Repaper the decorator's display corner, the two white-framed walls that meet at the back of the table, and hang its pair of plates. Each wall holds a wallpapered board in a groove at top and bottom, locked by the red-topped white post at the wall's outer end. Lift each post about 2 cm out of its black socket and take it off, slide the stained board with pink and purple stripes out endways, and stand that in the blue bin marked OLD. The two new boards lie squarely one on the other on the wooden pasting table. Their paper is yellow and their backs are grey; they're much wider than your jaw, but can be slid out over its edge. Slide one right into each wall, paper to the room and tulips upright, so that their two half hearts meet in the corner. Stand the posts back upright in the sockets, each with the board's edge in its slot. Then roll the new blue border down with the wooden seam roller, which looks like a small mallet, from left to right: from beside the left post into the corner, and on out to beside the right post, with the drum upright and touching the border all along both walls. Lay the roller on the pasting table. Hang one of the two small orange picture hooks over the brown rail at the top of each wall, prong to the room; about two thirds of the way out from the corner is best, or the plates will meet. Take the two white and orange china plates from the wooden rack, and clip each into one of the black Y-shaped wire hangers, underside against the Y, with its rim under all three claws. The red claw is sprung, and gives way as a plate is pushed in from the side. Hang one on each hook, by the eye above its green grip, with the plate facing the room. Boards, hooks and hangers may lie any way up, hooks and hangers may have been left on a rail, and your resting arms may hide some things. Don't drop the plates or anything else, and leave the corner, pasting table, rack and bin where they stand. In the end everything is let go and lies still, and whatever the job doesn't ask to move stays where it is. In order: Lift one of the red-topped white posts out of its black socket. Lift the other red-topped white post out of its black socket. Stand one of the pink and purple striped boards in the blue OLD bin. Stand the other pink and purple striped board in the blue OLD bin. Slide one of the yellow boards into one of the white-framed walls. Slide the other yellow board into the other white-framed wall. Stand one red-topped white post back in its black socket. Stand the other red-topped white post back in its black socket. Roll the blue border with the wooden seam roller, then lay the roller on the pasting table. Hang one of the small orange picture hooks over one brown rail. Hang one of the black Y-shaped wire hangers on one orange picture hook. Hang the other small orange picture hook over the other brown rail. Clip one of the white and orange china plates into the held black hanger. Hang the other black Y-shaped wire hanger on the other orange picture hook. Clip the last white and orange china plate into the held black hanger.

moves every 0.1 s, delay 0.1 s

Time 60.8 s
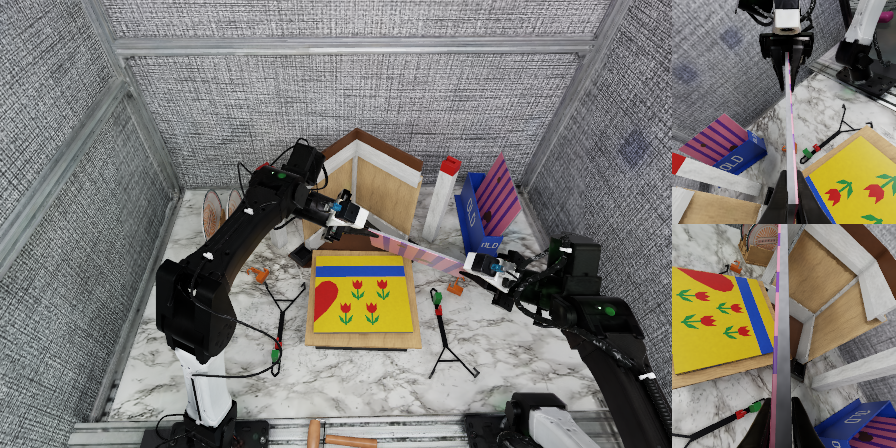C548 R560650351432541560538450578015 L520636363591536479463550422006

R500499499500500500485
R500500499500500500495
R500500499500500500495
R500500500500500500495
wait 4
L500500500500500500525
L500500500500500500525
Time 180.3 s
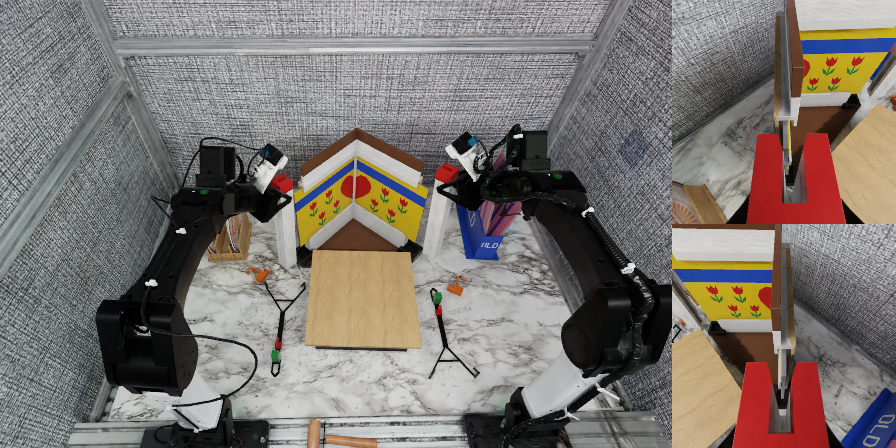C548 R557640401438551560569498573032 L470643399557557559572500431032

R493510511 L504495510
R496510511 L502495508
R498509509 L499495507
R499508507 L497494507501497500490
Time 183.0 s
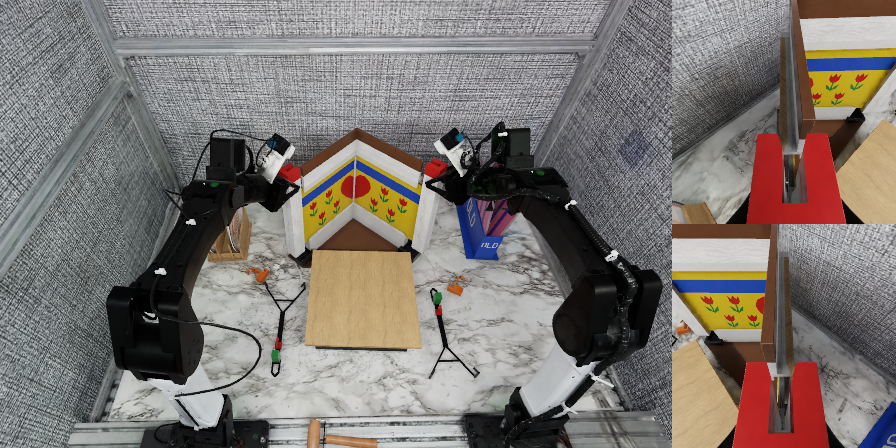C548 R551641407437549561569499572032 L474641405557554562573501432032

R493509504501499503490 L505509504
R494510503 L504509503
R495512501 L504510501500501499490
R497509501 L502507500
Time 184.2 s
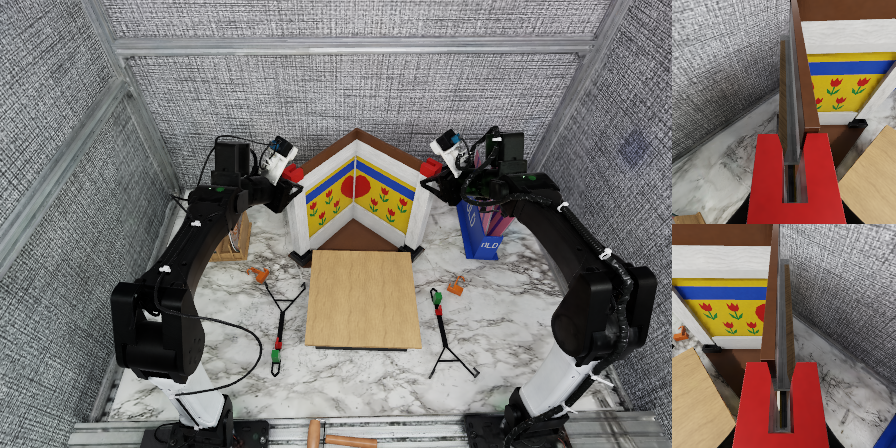C548 R549642409436545562569498572032 L476643407558551563573501432032

R499510495 L500510496
R499511494 L500509495
R499509497 L501505497
R499505500 L501502500
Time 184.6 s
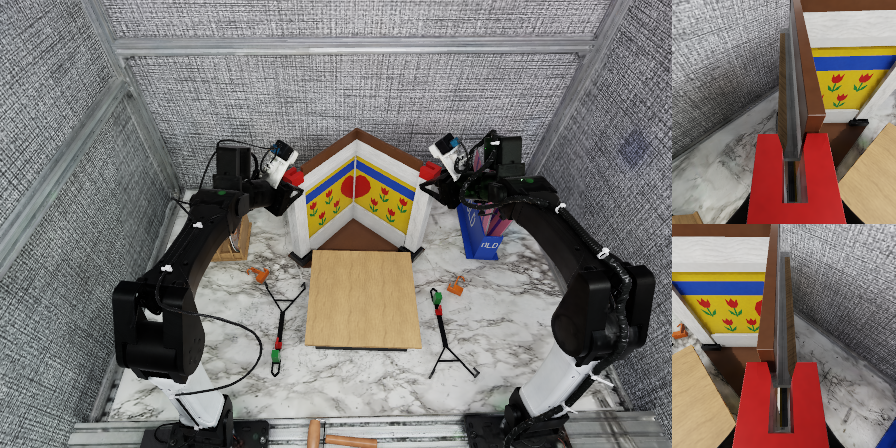C548 R549645409436546562569499572032 L476646407558552563573500432032

hold
R499502500
R499503497 L501502497
R499503494 L501504494
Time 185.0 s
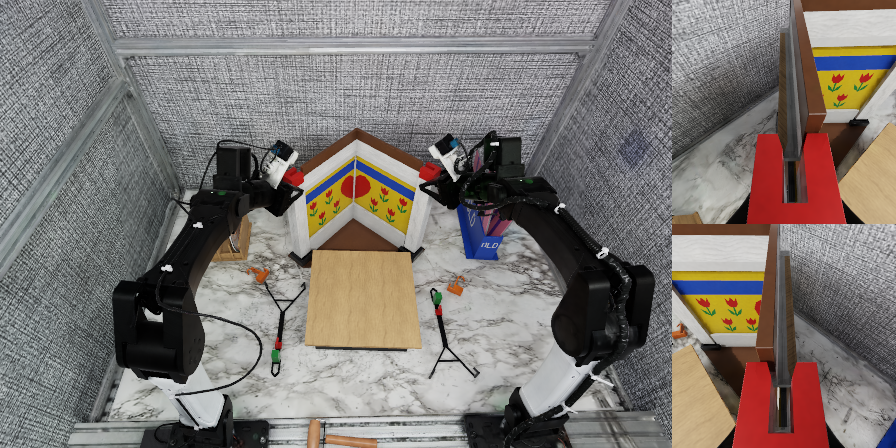C548 R549645409436546562569499572032 L476646407558551563573501432032

R499505494501499501490 L501506495
R499507494 L501508495501501500490
R499508494 L501508495
R499505494 L501508495
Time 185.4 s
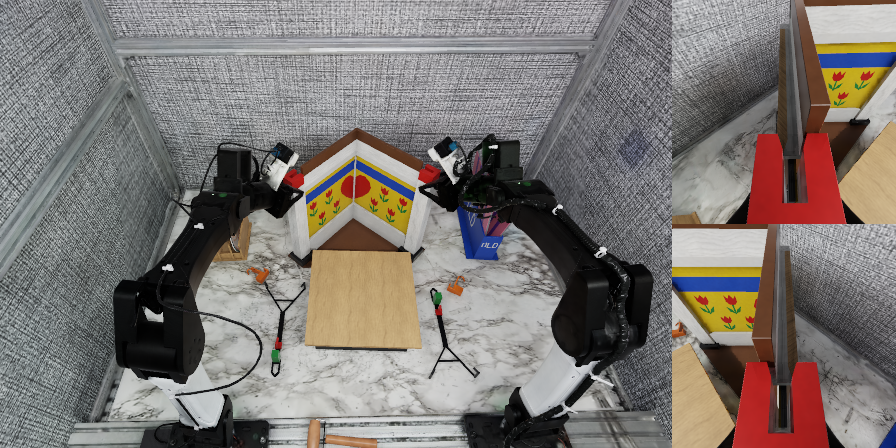C548 R549647409436546562569499572032 L476648407558551563573500432032

R499503494 L500505495
R499503494 L500505495
R500504494 L500505495
R500506494 L500507495
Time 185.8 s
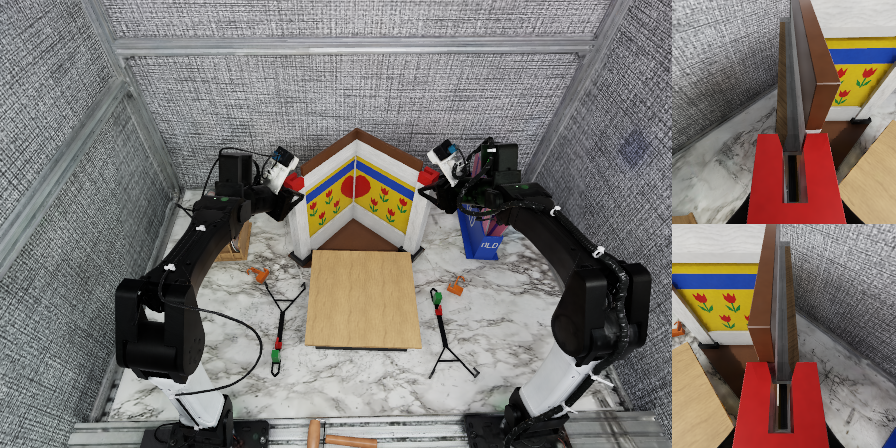C548 R549649409436545562569499572032 L476650407558551563573500432032

R500506496 L500505497
R500500500500500500490 L500500500500500500490
R500500500
hold
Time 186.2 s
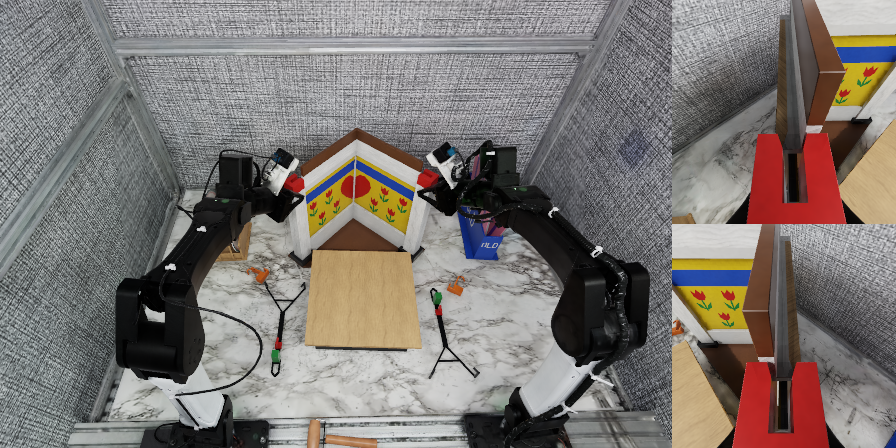C548 R549651409436545562569499572032 L476651407558551563573500432032

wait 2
R500500500500500500525 L500500500500500500525
R500500500500500500525 L500500500500500500525
R500501499500500500518 L500501499500500500518
R500505498 L500504498
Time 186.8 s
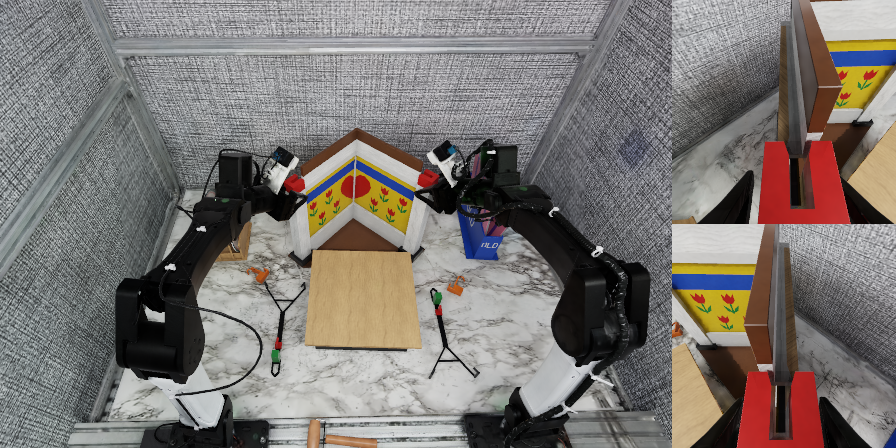C548 R549649410436544563569498572055 L476649408559549564573501432056

R501506497 L500506497
R500506497 L500506497
R500506497 L500506497
R500506497 L500506497
R500506497 L500505497
R500506497 L500505497
R506513489493500499500 L495512489494501502500
R511519482489499497500 L490518481490501503500
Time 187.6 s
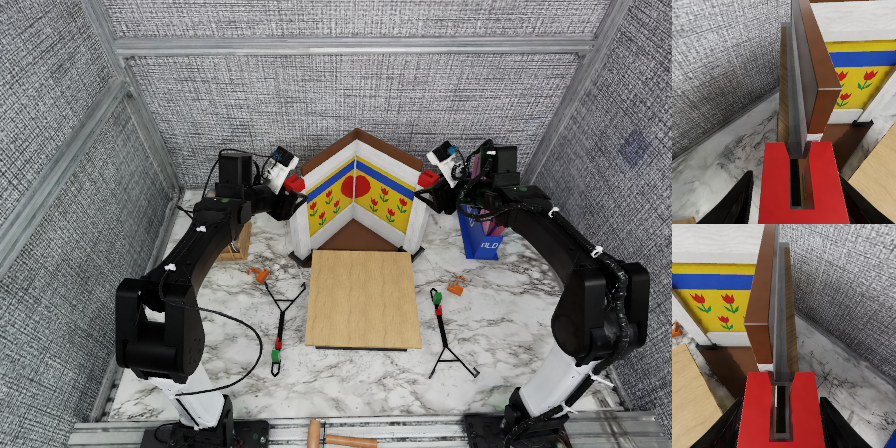C548 R549650409436545562569498572056 L476650408559550564573501432056

R517510476491499498500 L484509475491501502500
R520496473495498499500 L480495471495501501500
R520487470500497499500 L477482469500498499500
R516484468504496499500 L478476466504496498500
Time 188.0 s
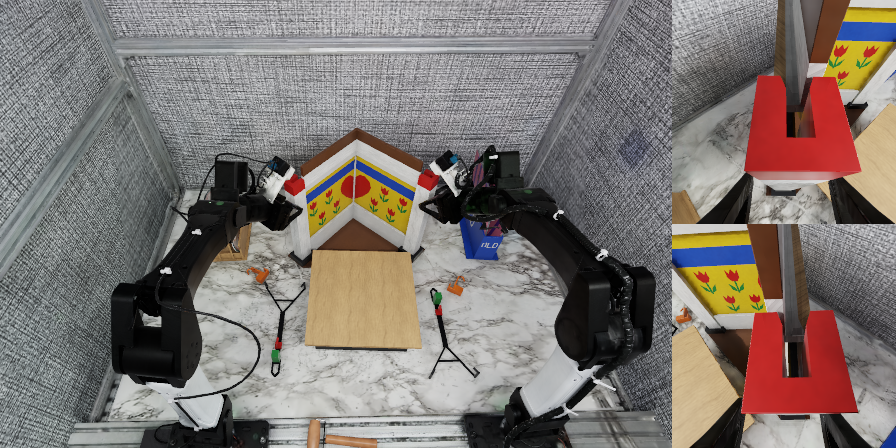C548 R552654403437552558569504572056 L472654402557557559574496433056

R503495462505493499488 L482483461505493498500
R493506458504491499488 L483490460505491498500
R491508467504492499493 L486494469504490499500
R491508471505493499500 L486496472504490499500
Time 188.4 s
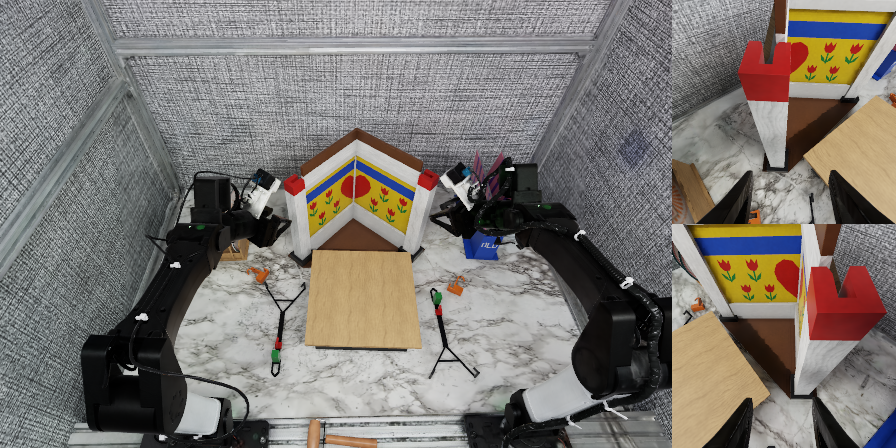C548 R555654391435552556566503575045 L467651388554555564577497437056

R489506471505492499500 L486498472504489499500
R488509466505492499500 L486503465502489499500
R491503476505493499500 L489499474502491499500
R491505475504493499500 L490498475503492499500
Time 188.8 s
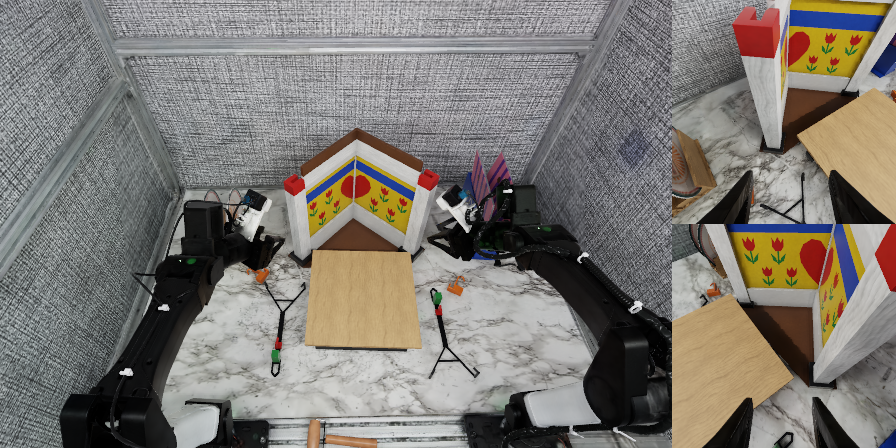C548 R552659380433553552562502579045 L464652376549553569582498443056

R490508473504493499500 L490503472501492500500
R489514465502493499500 L489508465500492500500
R488515462502493498500 L492502470501493499500
R490513464503493498500 L494499478502495499500
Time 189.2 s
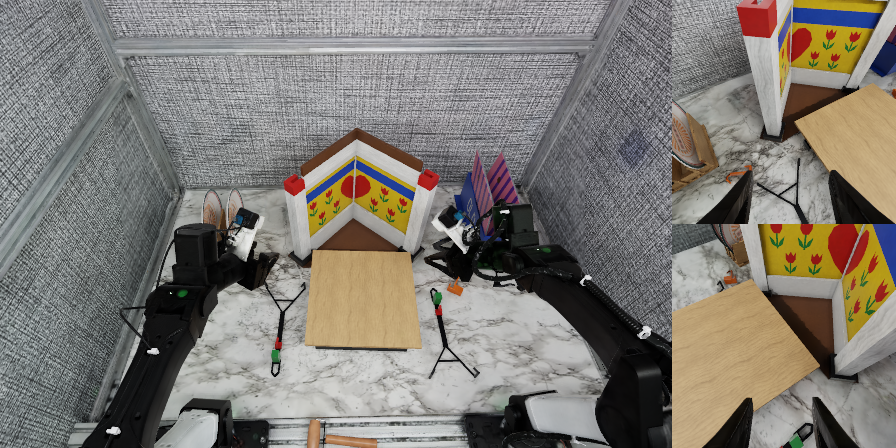C548 R549664369430554547557502582045 L461653366545551573586499448056

R491515466503494498500 L496501486501496499500
R493517467502495497500 L498498494502498499500
R492517467501496497500 L500492499504499499500
R492516469501497498500 L501486502506500499500
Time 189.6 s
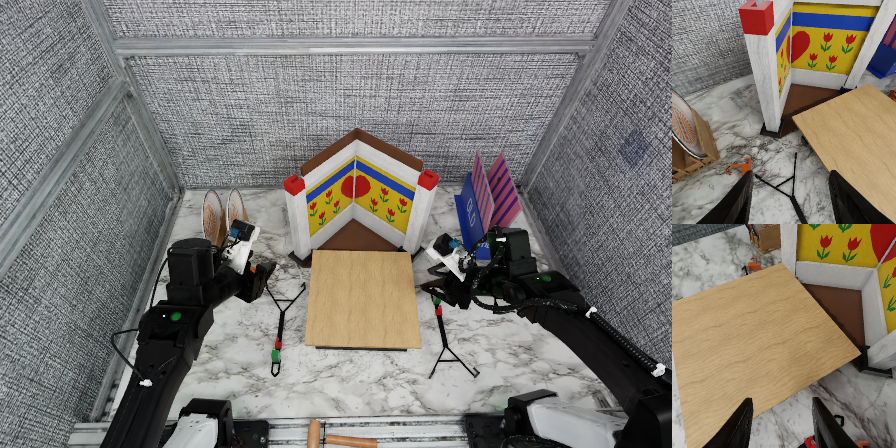C548 R546670356428555541551502586045 L461652361544549576587500450056

R493517468501497498500 L500486503505500499500
R494519468500498497500 L500487503505499499500
R494518470500498497500 L500488503504499499500
R494518470500499497500 L500488503505499499500
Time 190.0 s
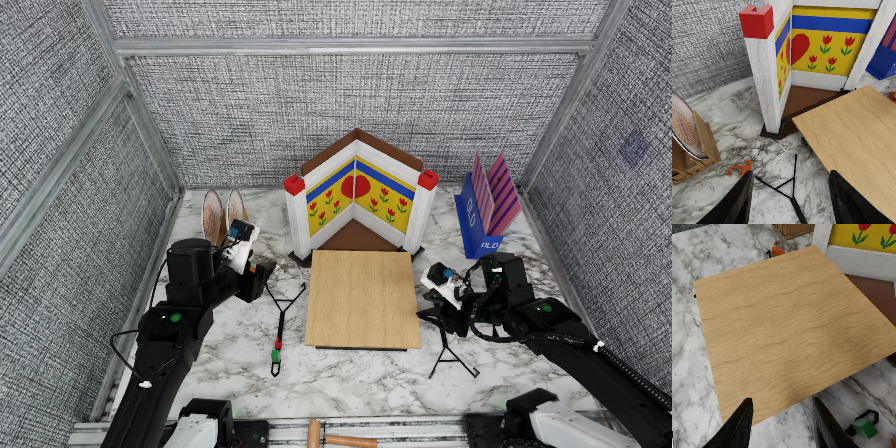C548 R543676342426557536545501589045 L461651361544548576587500450056

R494520470500500497500 L500489503504499499500
R495520472500500497500 L500489503504499499500
R494519473501501497500 L499491502504499499500
R494518474501502497500 L499492502503499500500
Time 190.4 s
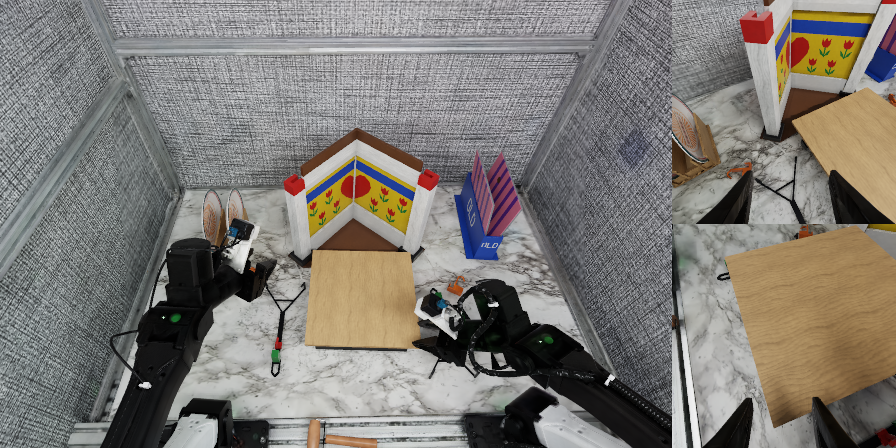C548 R540683330426559531539501592045 L461650362544546577587500450056

R494516478502503498500 L499494501
R493515479502503499500 L499497501
R491513479502504500500 L500498501
R490512479502503501500 L500498501
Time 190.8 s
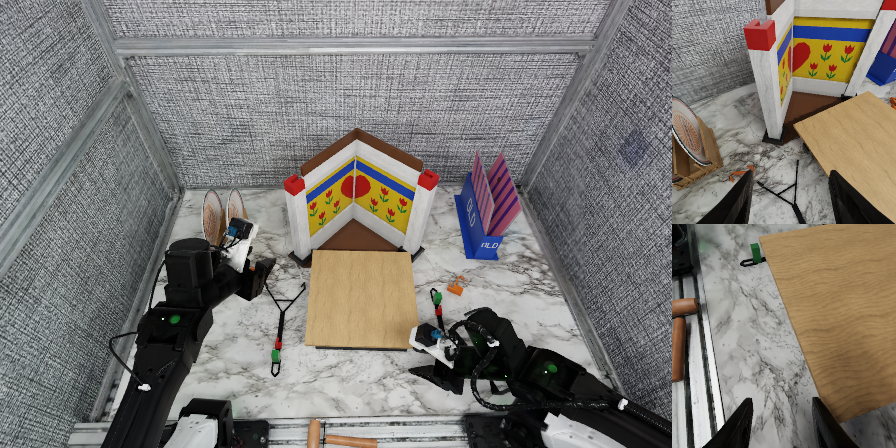C548 R536688317425560527533499594045 L461649362544545578587501451056

R488510479502503503500
R486508481503504504500
R485506480503504505500
R483503480503504506500
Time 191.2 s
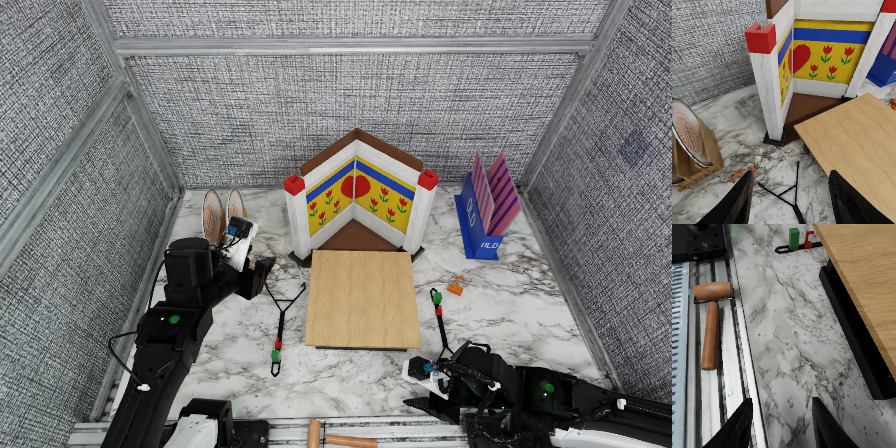C548 R533694304423560520525499597045 L461648362543544578587502451056

R482502481503504507500
R481503480502504507500
R482503481501503506500
R483500484501502507500
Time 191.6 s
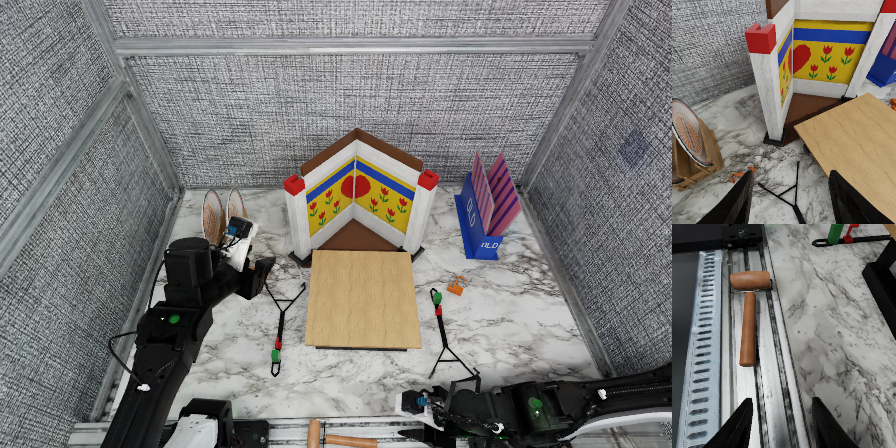C548 R529699293422560515518499598045 L461648362543544578587502451056

R484497488500502507500
R485495490500502507500
R487494495500503507500
R488496497500502505500
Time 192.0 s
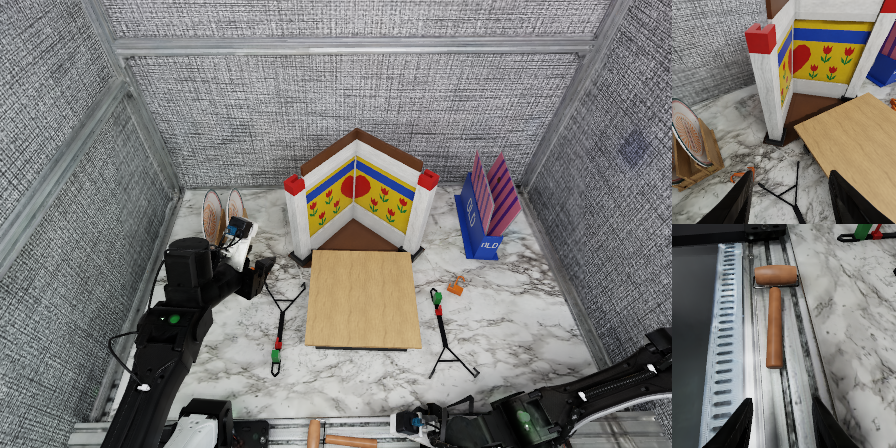C548 R527702285421561511513499599045 L461648362543544578587502451056

R489498500501502504500
R490499499501501503500
R491499498501500503500
R491498499501500503500
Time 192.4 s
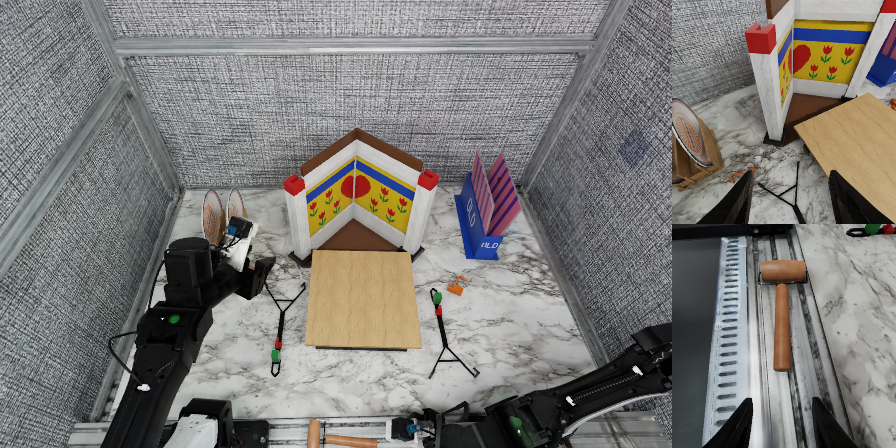C548 R525704284422562510512499599045 L461648362543544578587502451056

R490496500501501504500
R489494499500500504500
R488491499500500505500
R490491500500500505500
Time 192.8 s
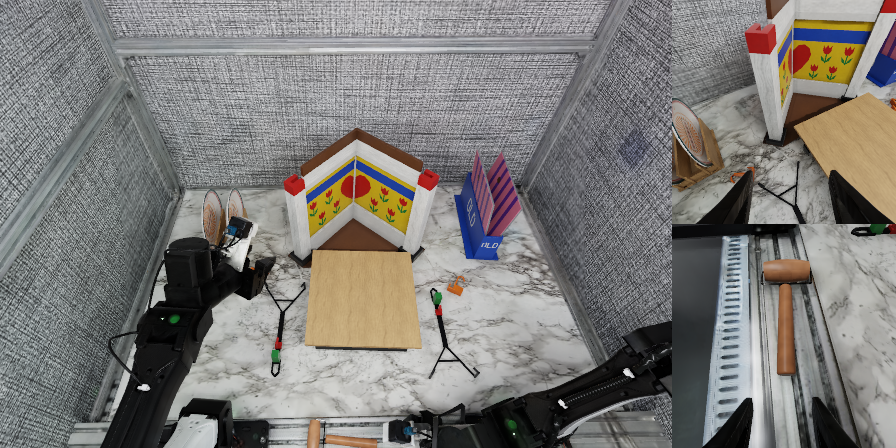C548 R524705283422562510512499599045 L461648362543544578587502451056

R491491500500500504500
R492492501500501504500
R493493501501501503500
R493493502501501503500
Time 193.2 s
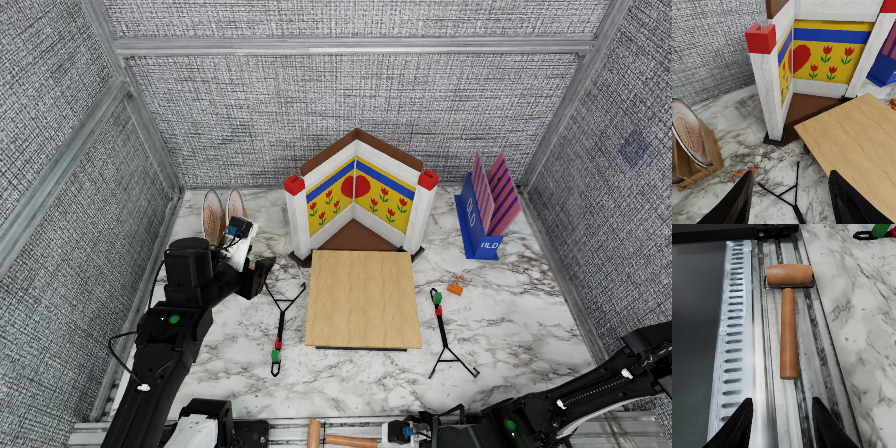C548 R523705282421561509511500599045 L461648362543544578587502451056

R493493502501501503500
R493492502501501503500
R494493502
R496494501
